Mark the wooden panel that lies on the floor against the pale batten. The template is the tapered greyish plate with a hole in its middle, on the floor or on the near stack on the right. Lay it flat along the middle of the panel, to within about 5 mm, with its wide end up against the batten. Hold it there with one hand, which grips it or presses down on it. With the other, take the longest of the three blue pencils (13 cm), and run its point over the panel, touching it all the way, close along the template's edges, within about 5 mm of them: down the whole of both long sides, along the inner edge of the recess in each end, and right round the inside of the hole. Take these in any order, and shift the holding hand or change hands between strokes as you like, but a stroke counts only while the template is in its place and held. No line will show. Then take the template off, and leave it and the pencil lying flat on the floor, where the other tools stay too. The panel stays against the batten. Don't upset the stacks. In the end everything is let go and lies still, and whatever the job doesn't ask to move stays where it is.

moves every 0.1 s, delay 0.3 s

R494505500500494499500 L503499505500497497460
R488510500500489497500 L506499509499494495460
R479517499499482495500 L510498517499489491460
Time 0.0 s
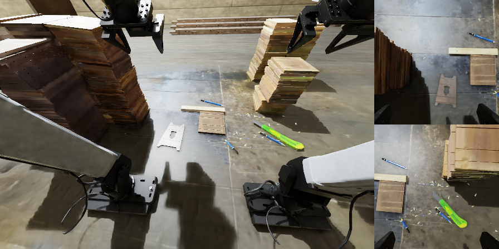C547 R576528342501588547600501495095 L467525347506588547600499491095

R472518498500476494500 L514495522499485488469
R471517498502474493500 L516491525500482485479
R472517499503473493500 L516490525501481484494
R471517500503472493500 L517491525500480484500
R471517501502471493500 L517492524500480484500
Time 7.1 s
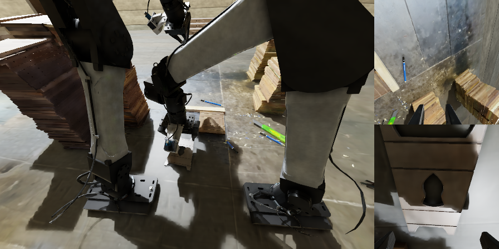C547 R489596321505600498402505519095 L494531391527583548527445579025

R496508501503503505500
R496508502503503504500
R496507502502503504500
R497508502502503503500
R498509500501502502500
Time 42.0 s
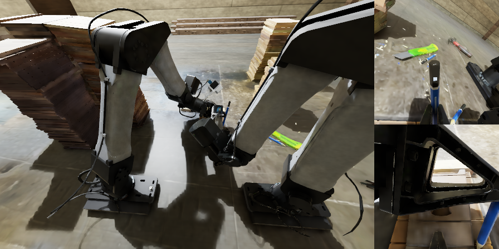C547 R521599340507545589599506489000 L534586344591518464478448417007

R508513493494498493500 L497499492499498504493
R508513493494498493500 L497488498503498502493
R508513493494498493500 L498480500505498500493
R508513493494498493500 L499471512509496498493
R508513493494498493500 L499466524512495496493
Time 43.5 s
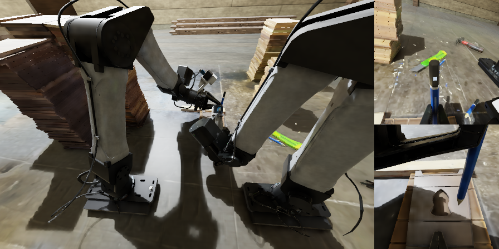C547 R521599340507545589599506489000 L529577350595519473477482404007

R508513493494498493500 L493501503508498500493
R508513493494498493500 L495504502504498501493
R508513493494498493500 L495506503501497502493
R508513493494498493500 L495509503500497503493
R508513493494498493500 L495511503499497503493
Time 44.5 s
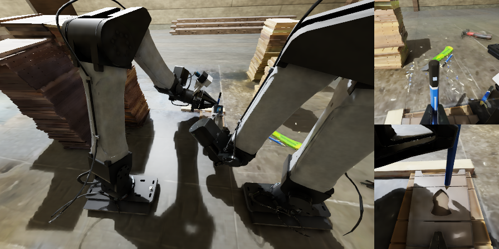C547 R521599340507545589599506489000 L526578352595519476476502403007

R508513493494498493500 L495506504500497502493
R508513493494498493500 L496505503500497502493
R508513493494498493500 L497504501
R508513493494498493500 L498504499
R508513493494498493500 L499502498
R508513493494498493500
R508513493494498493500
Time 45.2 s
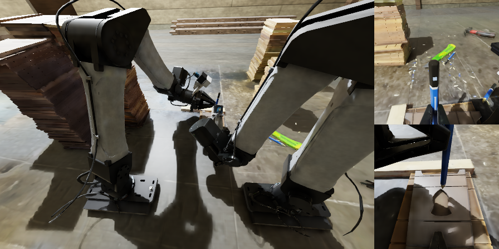C547 R521599340507545589599506489000 L525579354596520479478502403007

R508513493494498493500
R508513493494498493500
R508513493494498493500
R508513493494498493500
R508513493494498493500
R508513493494498493500
R508513493494498493500
R508513493494498493500
R508513493494498493500 L500507502498500501493
R508513493494498493500 L500516504496500502493
R508513493494498493500 L502518507497500502493
R508513493494498493500 L504518510497501501493
R508513493494498493500 L506511503499502501493
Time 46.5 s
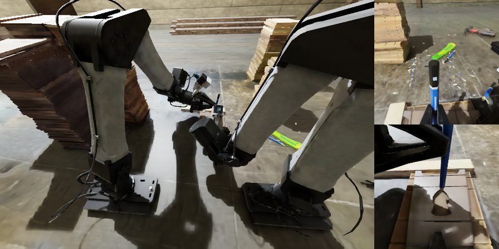C547 R521599340507545589599506489000 L525580353596521479478501402007

R508513493494498493500 L506510494499502502493
R508513493494498493500 L505510485498503502493
R508513493494498493500 L504510481497503503493
R508513493494498493500 L504510476496504503493
R508513493494498493500 L505509472495504504493
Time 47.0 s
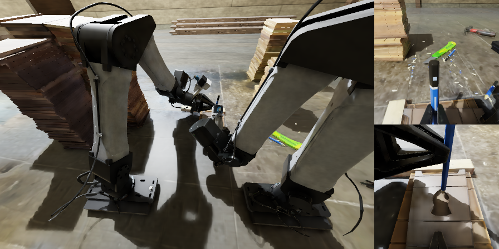C547 R521599340507545589599506489000 L526583355595520478478499403007

R508513493494498493500 L504508472495503504493
R508513493494498493500 L502507474495503504493
R508513493494498493500 L501506477496502504493
R508513493494498493500 L501504480496502504493
R508513493494498493500 L500503482496501504493
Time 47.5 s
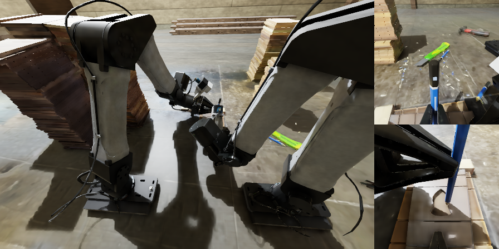C547 R521599340507545589599506489000 L526583349595520474474500403007

R508513493494498493500 L500502485497501504493
R508513493494498493500 L499502487496501503493
R508513493494498493500 L499502487495502502493
R508513493494498493500 L498503488494501502493
R508513493494498493500 L496504489493501502493
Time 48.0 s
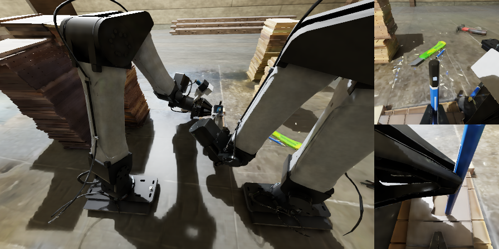C547 R521599340507545589599506489000 L526583345594521475474500403007

R508513493494498493500 L494505490493500502493
R508513493494498493500 L493506490491500503493
R508513493494498493500 L491507490491500503493
R508513493494498493500 L490508491490499503493
R508513493494498493500 L488509493490498503493
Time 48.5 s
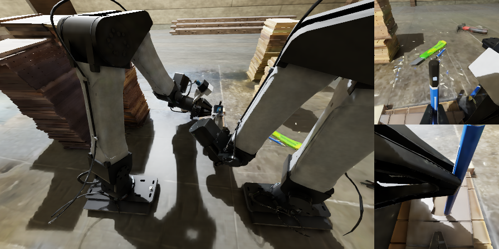C547 R521599340507545589599506489000 L525583345594522476475501403007

R508513493494498493500 L488509496490497503493
R508513493494498493500 L489510498490497504493
R508513493494498493500 L490511500491497504493
R508513493494498493500 L491511504492496504493
R508513493494498493500 L491511507493496504493
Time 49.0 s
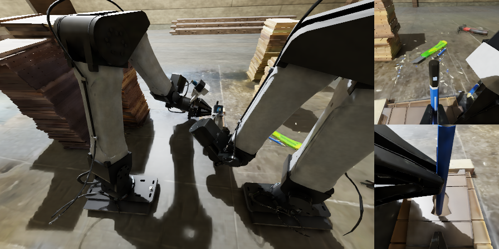C547 R521599340507545589599506489000 L523583346595521477477500403007

R508513493494498493500 L493512511495496504493
R508513493494498493500 L494512515496496503493
R508513493494498493500 L495512520497495503493
R508514493494498493500 L495512524498495503493
R508514493494498493500 L497512527500494504493
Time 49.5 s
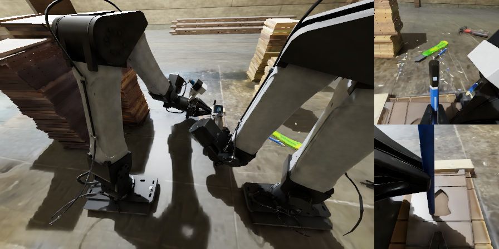C547 R521599340507545589599506489000 L521583347595520478478496403007

R508513493494498493500 L497512530502494504493
R508513493494498493500 L499512527503494504493
R508514493494498493500 L500513524503495504493
R508513493494498493500 L502513520503496504493
R508514493494498493500 L504512518503497504493
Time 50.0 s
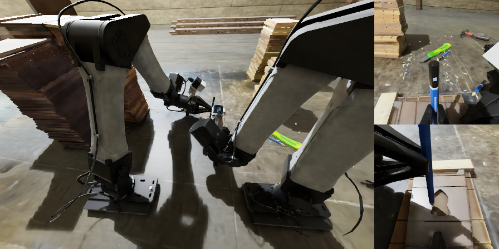C547 R521599340507545589599506489000 L521583352596518478479494402007

R508513493494498493500 L507512516503498504493
R508513493494498493500 L508512514503499503493
R508513493494498493500 L510511510503500503493
R508513493494498493500 L513510510504501502493
R508514493494498493500 L510500500506500502493
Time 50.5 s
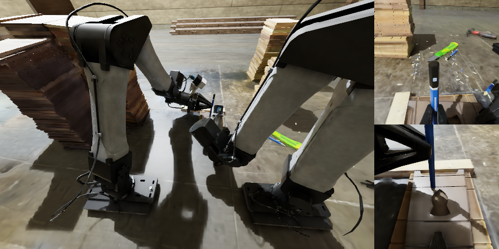C547 R521599340507545589599506489000 L522583357596518480480496402007

R508513493494498493500 L508489490508501502493
R508513493494498493500 L505479488511500501493
R508513493494498493500 L503470488512500500493
R508513493494498493500 L510475502512501498493
R508513493494498493500 L516486514510503498493
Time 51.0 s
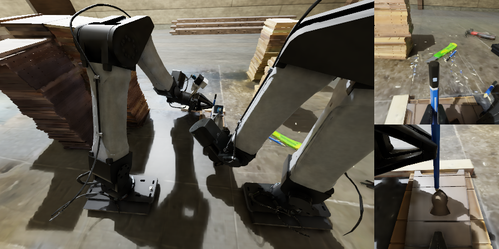C547 R521599340507545589599506489000 L523582356596519479479496402007

R508513493494498493500 L517496514507503498493
R508513493494498493500 L518501517506503499493
R508513493494498493500 L516506513504502499493
R508513493494498493500 L517505515504503499493
R508513493493498493500 L515504513504502499493
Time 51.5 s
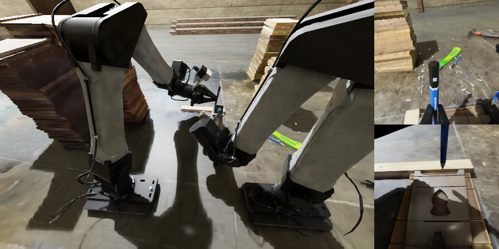C547 R521599340507545589599506489000 L526574358596519480479509403007

R508513493493498493500 L512505509503502500493
R508513493494498493500 L509508504
R507513493494498493500 L508512503500502501493
R507514493493498493500 L507513502
R508513493494498493500 L507513502499501501493
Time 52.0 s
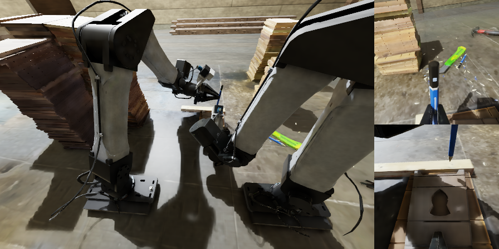C547 R521599340507545589599506489000 L529575363596519480478512403007

R508513493494498493500 L506511501
R508513493494498493500 L506508501
R508513493494498493500 L506506501
R508513493494498493500 L506505500
R508513493494498493500 L506505500
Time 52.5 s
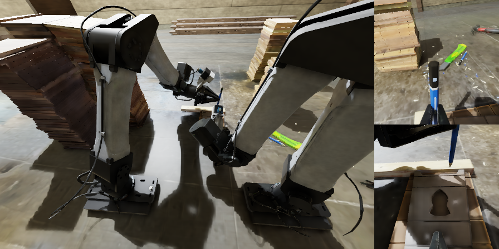C547 R521599340507545589599506489000 L530578363596519479477510403007

R508513493494498493500 L506505500
R508513493494498493500 L506505500
R508513493494498493500 L505504500
R508513493494498493500 L503501501
R508513493493498493500 L502499502
R508513493494498493500 L501498502
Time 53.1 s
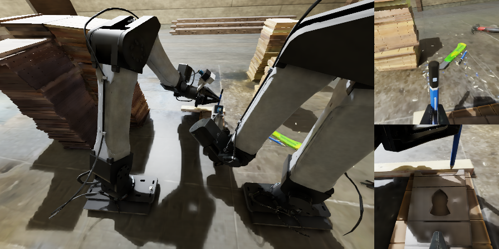C547 R521599340507545589599506489000 L531580363596520479477510403007

R508513493494498493500
R507513493494498493500
R508513493494498493500
R508513493494498493500
R508513493494498493500 L501511500497501501493
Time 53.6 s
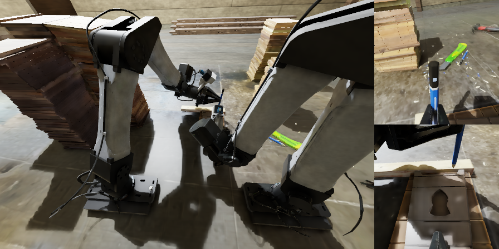C547 R521599340507545589599506489000 L531580364596520479476511403007

R508513493494498493500 L502520501495501502493
R508513493494498493500 L504519496495502502493
R508513493494498493500 L506511489497503502493
R508513493494498493500 L498509489497501503493
R508513493494498493500 L490509490495499503493
R508514493493498493500 L483510493494496503493
R508513493493498493500 L478511493493495504493
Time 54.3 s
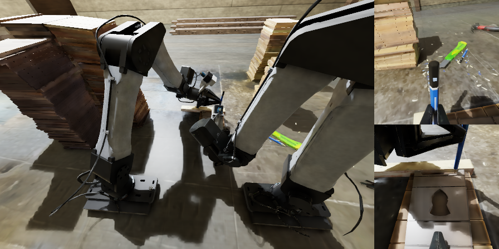C547 R521599340507544589599506489000 L533583364595519477475509404007

R507513493494498493500 L475512494491494505493
R507514493493498493500 L473512498490493505493
R508513493493498493500 L473512498490492506493
R507513493494498493500 L473512499490492506493
R507513493494498493500 L474512499491491506493
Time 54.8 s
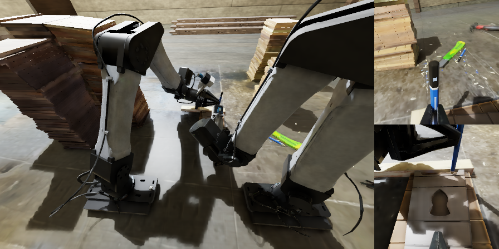C547 R521599340507544589599506489000 L530583363596518478475511404007

R507513493493498493500 L475511500491492506493
R507514493493498493500 L476510500492492506493
R507513493493498493500 L477509500492492505493
R507513493493498493500 L479507499493492505493
R507513493493498493500 L480505500494492505493
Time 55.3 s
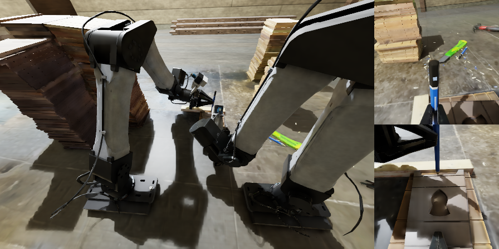C547 R521599340507544589599506489000 L524583364597518482480508402007

R507513493493498493500 L483503503495493505493
R507513493494498493500 L484501506496493504493
R507513493493498493500 L485499509498493503493
R507513493493498493500 L486496511500494503493
R507514493493498493500 L493491504501496502493
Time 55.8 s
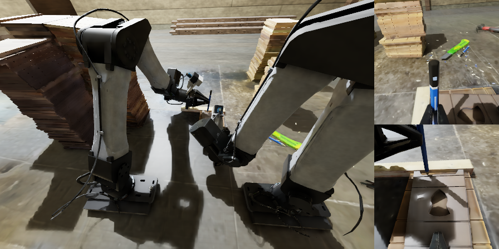C547 R521599340507544589599506489000 L519583365597518486485505401007

R507513493494498493500 L500486497502498502493
R507513493493498493500 L501478494505499501493
R507513493493498493500 L499470492507499500493
R507513493493498493500 L491474493506498499493
R507513493494498493500 L485483494505497500493
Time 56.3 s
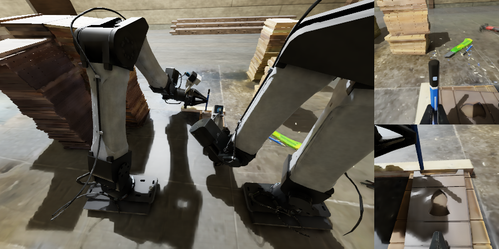C547 R521599340507544589599506489000 L518582367597520489488504401007

R507514493493498493500 L481492496503496500493
R507513493493498493500 L482496497502496500493
R507513493493498493500 L486498498501497500493
R507513493493498493500 L491498499
R507513493494498493500 L494499499501499500493
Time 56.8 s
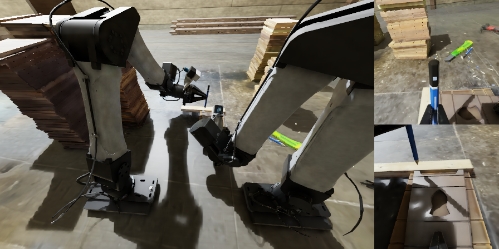C547 R521599340507544589599506489000 L516577366598520492490509401007

R507513493494498493500 L495501499
R507513493493498493500 L495504500499499500493
R507513493493498493500 L495506500
R507513493493498493500 L495505500
R507513493493498493500 L495504500
R507513493494498493500 L495502500
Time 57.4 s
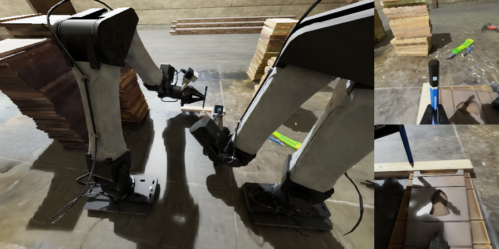C547 R521599340507544589599506489000 L514578366598520493491508401007

R507513493493498493500 L495501500
R507513493493498493500 L495501500
R507513493493498493500 L495502500
R507513493493498493500 L495502499
R507513493493498493500 L496502499
R507513493494498493500 L498501498
R507513493494498493500 L500500498
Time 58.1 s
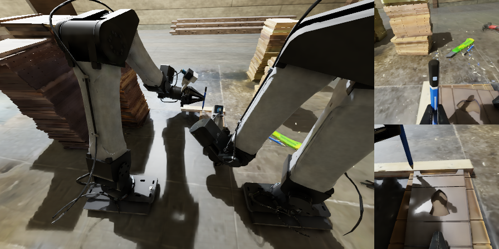C547 R521599340507544589599506489000 L513579366598521494492507401007

R507513493493498493500 L500500498
R507513493493498493500
R507514493493498493500
R507513493494498493500
R507513493493498493500
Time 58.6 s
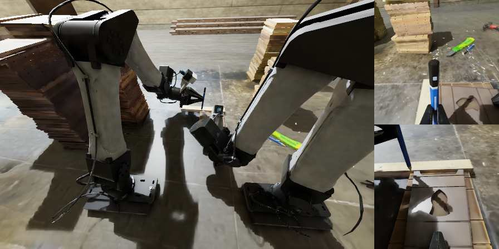C547 R521599340507544589599506489000 L513580366598521494493507401007

R507513493494498493500
R507513493494498493500 L499508500498500501493
R507513493493498493500 L499518501496500501493
R507513493493498493500 L499520505495500501493
R507514493493498493500 L499518510496499501493
R507513493493498493500 L501510505497499502493
R507513493494498493500 L503510498497499503493
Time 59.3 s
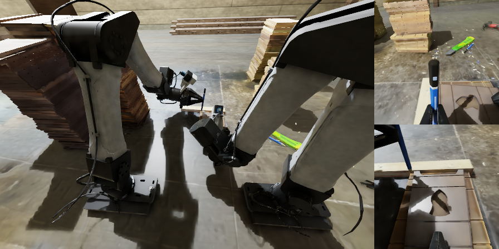C547 R521599340507544589599506489000 L513582366598521493492506401007

R507513493494498493500 L504510493495499504493
R507513493493498493500 L504509489492499505493
R507513493493498493500 L503508486490499505493
R507513493494498493500 L504508482487499506493
R507513493494498493500 L504507479485499506493
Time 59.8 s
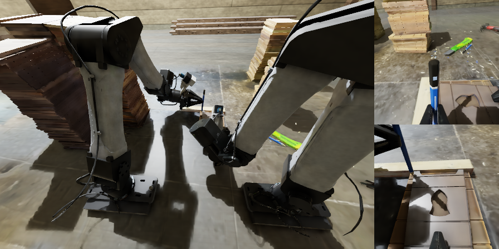C547 R521599340507544589599506489000 L512583366598518492490505401007

R507513493493498493500 L504507478484499506493
R507513493493498493500 L503507478483498506493
R507513493493498493500 L503506478483498506493
R507513493494498493500 L503507478484498506493
R507514493493498493500 L503506480484498506493
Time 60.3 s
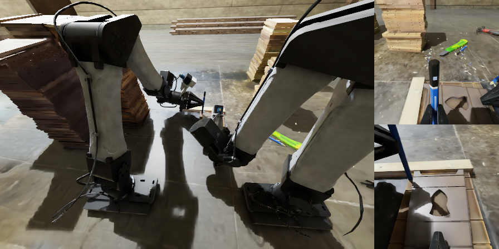C547 R521599340508544589599506489000 L513583362598519490490499400007

R507513493493498493500 L503506481485499506493
R507513493494498493500 L503506481485499506493
R507513493494498493500 L503507481485499506493
R507513493493498493500 L503507480485499506493
R507513494493498493500 L502507480485498506493
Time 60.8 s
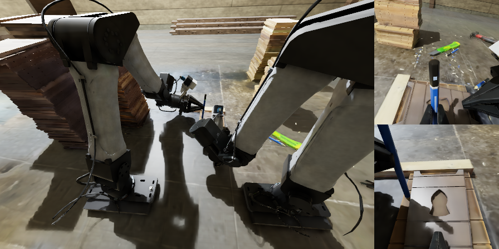C547 R521599340508544589599506489000 L513583355597519488491485402007

R507513493493498493500 L502507480486498506493
R507513493493498493500 L502506481486499506493
R507513493493498494500 L503506484487499506493
R507513494494498494500 L503506484488499506493
R507513493493498493500 L502506483488499506493
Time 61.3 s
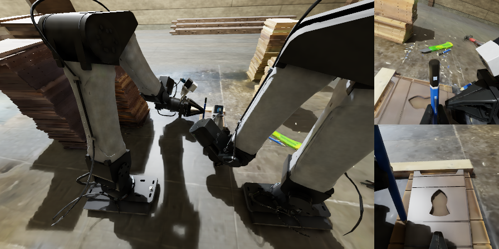C547 R521599340508544589599506489000 L513584349597519486491473404007

R506513493493498494500 L502506483489499506493
R507513493493498494500 L502505485491499506493
R507513493493498493500 L501504485493499505493
R507513493493498493500 L501504486494499505493
R507513493493498494500 L500502488496499504493
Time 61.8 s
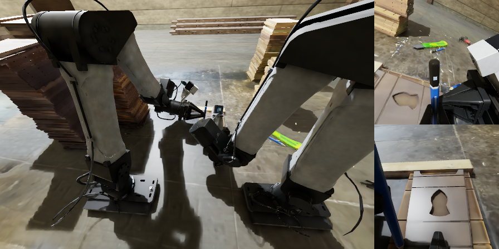C547 R521599340508544589599506489000 L513585344597520483492462408007

R507513493493498494500 L501498492498500503493
R507513493494498493500 L500486496503500501493
R507513493493498493500 L500477498506499500493
R507513493493498494500 L494470504510497499493
R507513493493498494500 L489468509511494498493
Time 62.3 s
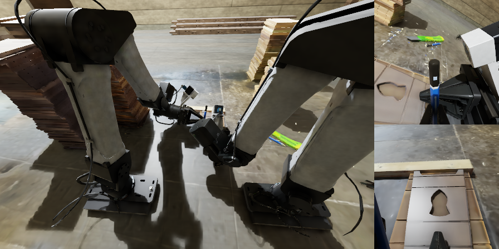C547 R521599340508544589599506489000 L512586339596522482494455411007

R507513493493498494500 L491479509508495499493
R507513493493498493500 L493490506504496500493
R507513493493498494500 L498497503
R507513493493498493500 L500498502
R507513493493498494500 L500498502
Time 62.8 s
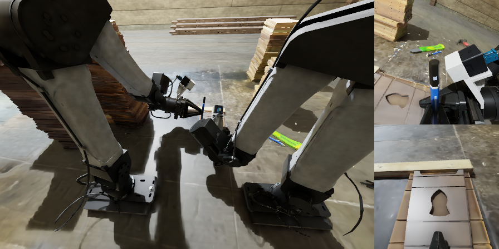C547 R521599340508544589599506489000 L509577340597521487496464407007

R507513493494498494500 L500497503
R507513493493498493500 L500497502
R507513493493498493500 L500497502
R507514493493498493500 L500497502
R507514493493498493500
R507513493494498494500
